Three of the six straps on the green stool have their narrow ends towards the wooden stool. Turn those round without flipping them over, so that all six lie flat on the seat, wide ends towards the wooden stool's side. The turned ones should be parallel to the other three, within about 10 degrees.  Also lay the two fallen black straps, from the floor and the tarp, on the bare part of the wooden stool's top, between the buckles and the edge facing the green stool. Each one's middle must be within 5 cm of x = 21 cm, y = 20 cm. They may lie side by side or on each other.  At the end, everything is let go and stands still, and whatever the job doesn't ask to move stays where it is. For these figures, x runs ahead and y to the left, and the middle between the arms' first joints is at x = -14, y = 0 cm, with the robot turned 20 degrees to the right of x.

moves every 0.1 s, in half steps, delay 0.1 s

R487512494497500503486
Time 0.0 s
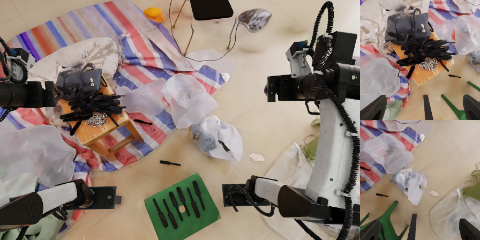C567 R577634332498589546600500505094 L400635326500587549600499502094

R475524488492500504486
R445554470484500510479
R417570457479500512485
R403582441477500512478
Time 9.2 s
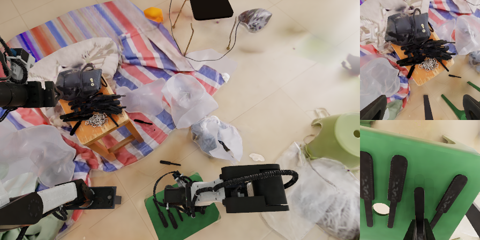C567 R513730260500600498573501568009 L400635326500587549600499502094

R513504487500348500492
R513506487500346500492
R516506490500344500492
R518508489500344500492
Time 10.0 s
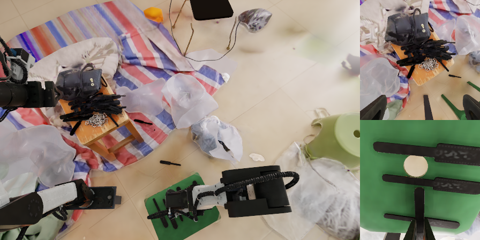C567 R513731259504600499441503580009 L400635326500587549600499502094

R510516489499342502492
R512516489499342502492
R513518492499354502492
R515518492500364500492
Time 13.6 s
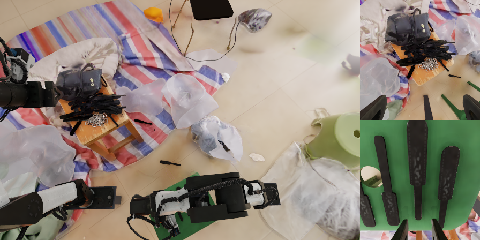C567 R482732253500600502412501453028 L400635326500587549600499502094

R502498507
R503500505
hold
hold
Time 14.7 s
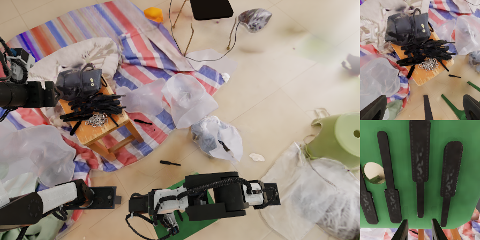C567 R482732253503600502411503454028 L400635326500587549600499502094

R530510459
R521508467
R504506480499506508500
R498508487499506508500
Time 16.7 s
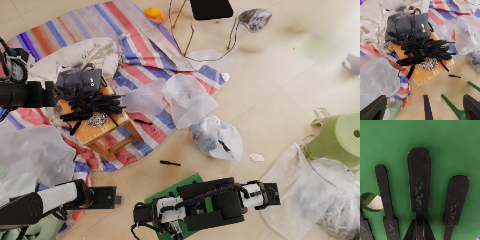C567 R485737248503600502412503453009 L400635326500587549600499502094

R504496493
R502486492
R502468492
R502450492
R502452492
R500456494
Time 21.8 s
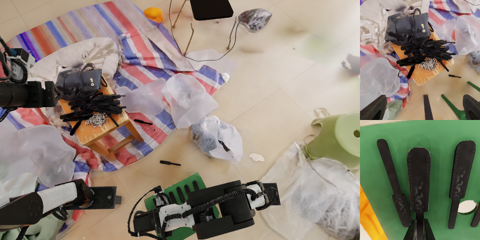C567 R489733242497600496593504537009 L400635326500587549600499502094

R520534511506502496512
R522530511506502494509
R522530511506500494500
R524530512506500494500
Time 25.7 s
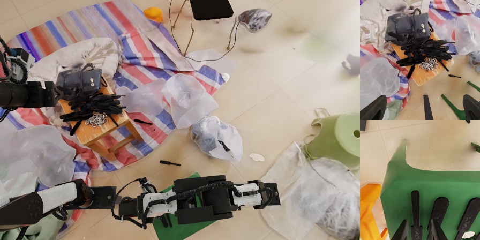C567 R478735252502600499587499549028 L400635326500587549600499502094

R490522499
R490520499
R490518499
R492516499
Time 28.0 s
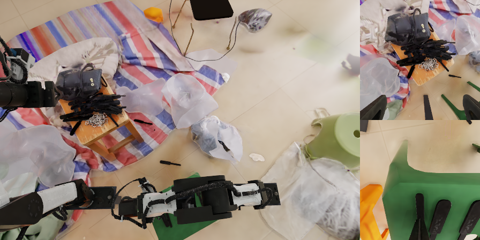C567 R477733252500600499587501549000 L400635326500587549600499502094

R499488497
hold
hold
R494500498
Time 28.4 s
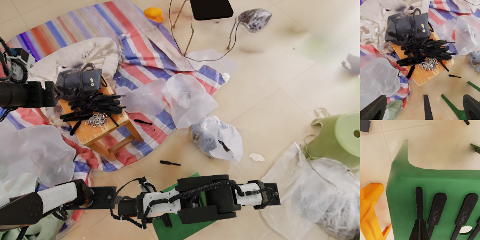C567 R477731252500600499587500549000 L400635326500587549600499502094

R494500498
R496502499
hold
hold
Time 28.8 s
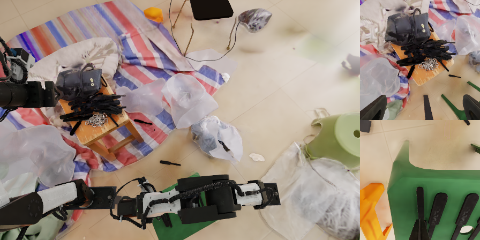C567 R477731252500600499587501549000 L400635326500587549600499502094

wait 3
R506498500500500500529
R513496500500500500529
R516494501500500500518
R513498500
R506502500
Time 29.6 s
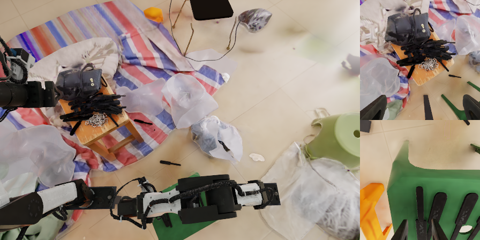C567 R477730252500600499587501549029 L400635326500587549600499502094

R499506497
R494510498
R494510498
R496510499
R503512499
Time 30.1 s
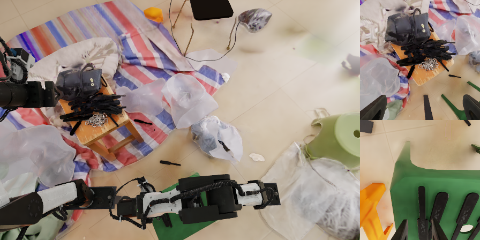C567 R476730252499600499587502549029 L400635326500587549600499502094

R504514499
R504514499
R504514499
R504514499
R504514499
R503512499
R501508498
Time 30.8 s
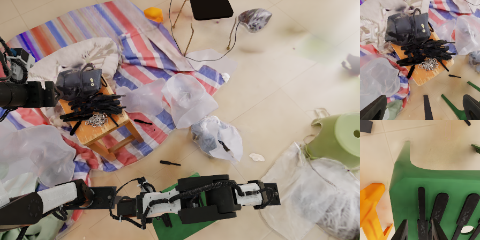C567 R476731252500600499587501549029 L400635326500587549600499502094

hold
hold
hold
hold
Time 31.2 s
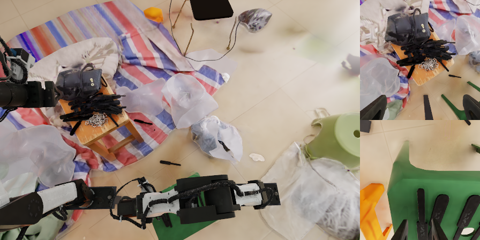C567 R476731252500600499587501549029 L400635326500587549600499502094

hold
R496502507
R492504512500498500500
R489506515500496500500
R488506517
R488506517500494500500
R490506518500494500500
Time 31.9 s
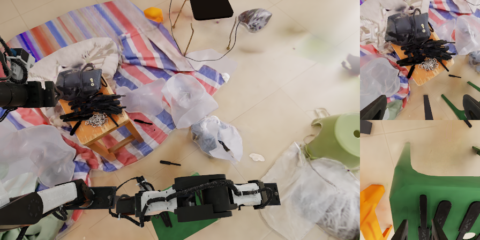C567 R475733253500600499586501550029 L400635326500587549600499502094

R491506516498494499500
R494504513
R498500508
hold
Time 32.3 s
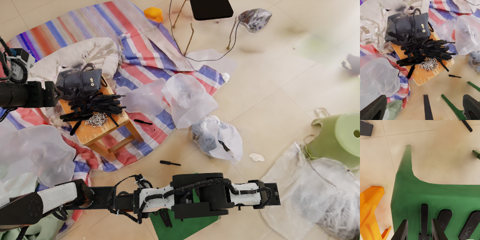C567 R473734255500600499585501552029 L400635326500587549600499502094

hold
hold
R501500504
R502500507
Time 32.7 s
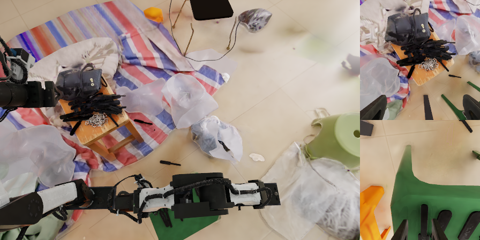C567 R473734255500600499585501553029 L400635326500587549600499502094

R503508505
R501516503
R502520501
R504522501
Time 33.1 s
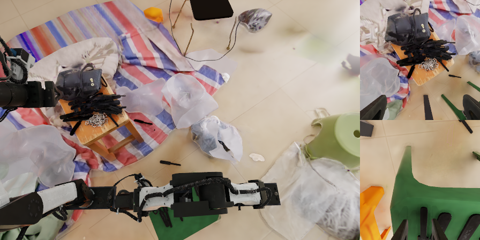C567 R473734256500600498585501553029 L400635326500587549600499502094

R502520501
R502516501
R504514499
R504512499
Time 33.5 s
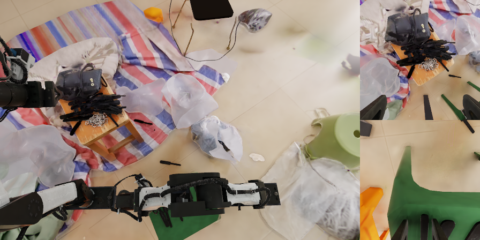C567 R473737256500600498585501553029 L400635326500587549600499502094

R506508500
R506506500
R508504501501500498471
R508504501501500498471
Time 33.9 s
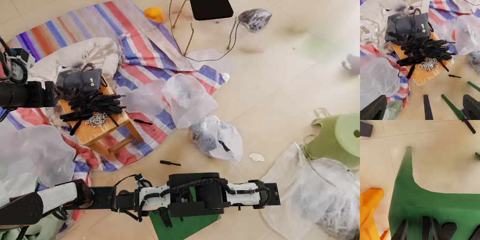C567 R472737256499600498585502553019 L400635326500587549600499502094

R508504501501500498491
R508504501501500498492
R508504501501500498492
R508504501501500498492
R508494501
R508484501
R508468501
R508450501
R508450501
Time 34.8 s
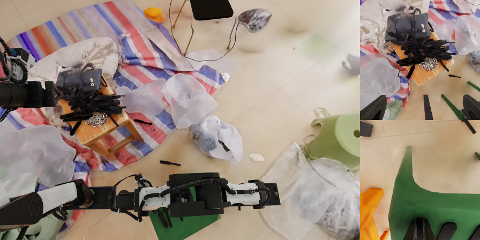C567 R473737256499600498585501553009 L400635326500587549600499502094

R504452501
R498456499
R496460499
R496462499
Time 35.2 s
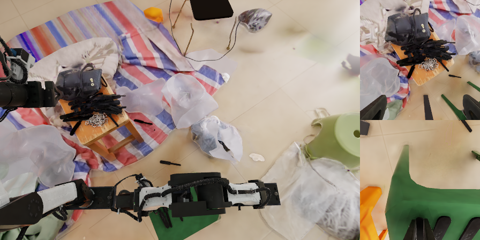C567 R474736256501600498585500553009 L400635326500587549600499502094

R496462499
R494466500
R496478501
R500494500
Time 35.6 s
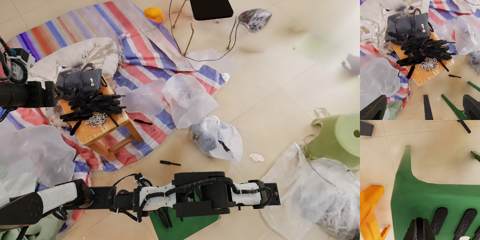C567 R473731256500600498585501553009 L400635326500587549600499502094

hold
hold
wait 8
R500502494500478500492
R504502489500454500492
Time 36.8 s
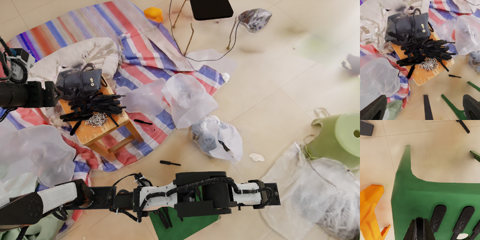C567 R474731256500600498585501553009 L400635326500587549600499502094

R507504477500412500492
R514504464500378500492
R520504456500354500492
R525506455500342500492
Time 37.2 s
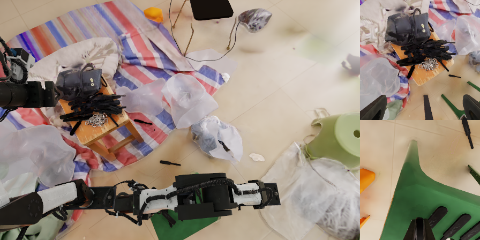C567 R474731254501600498558501582009 L400635326500587549600499502094

R526504460499338502492
R519500462497336503492
R513498460496334505492
R512498458496334507492
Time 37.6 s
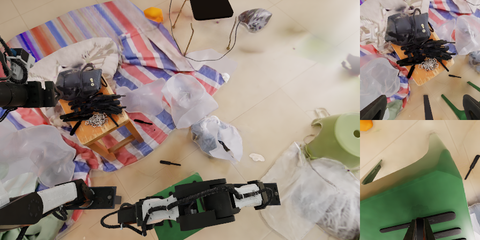C567 R477732248505600499485502599009 L400635326500587549600499502094

R514500456496334505492
R516500457496334505492
R514502456496334505492
R515502459496332505492
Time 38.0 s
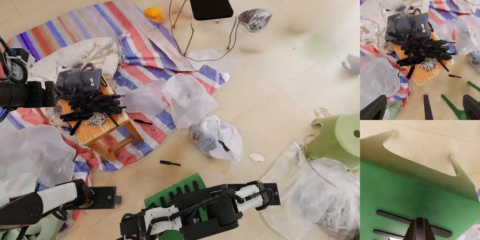C567 R478733241506600500419504558009 L400635326500587549600499502094

R514502463496344505492
R514502464496356505492
R509500473496388505492
R508500482497414503492
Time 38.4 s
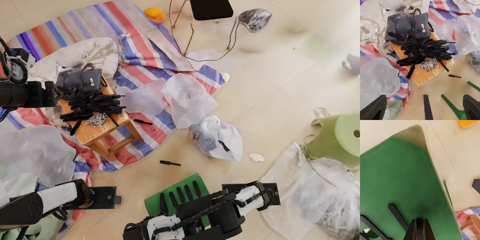C567 R480734235505600502401505489009 L400635326500587549600499502094

R506504489499446504492
R506510496499468504492
R506514496499482504492
R509518497499490502492
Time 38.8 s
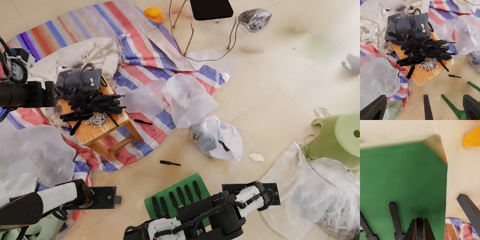C567 R480735233503600502407503464009 L400635326500587549600499502094

R509518497500492500492
R511520497
R513520500501496498514
R515520500501496498512
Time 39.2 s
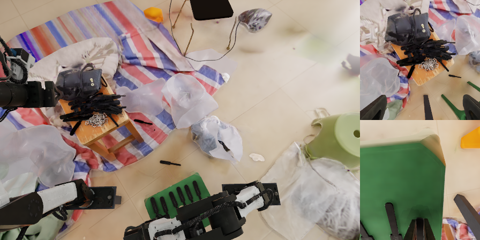C567 R479735232501600501408501462010 L400635326500587549600499502094

R517520499501496496509
R516520501
R518520502
R518520502
